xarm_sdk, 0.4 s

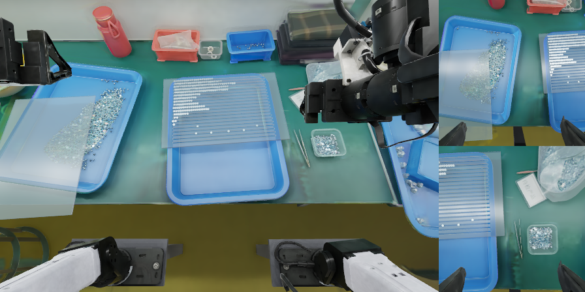R 282 -204 207, 46 1 -89, 3 -100 1, 89. L 276 276 311, 49 0 -87, 1 -100 1, 92. Camera 50 1 552, 40 0 -91, 0 -100 0
right.set_servo_cartesian([282.3, -204.0, 206.6, 179.7, -27.6, 1.9])
right.set_gripper_position(822)
left.set_servo_cartesian([275.7, 275.5, 311.3, 179.4, -29.4, 0.9])
left.set_gripper_position(850)

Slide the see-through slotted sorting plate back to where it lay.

finish()
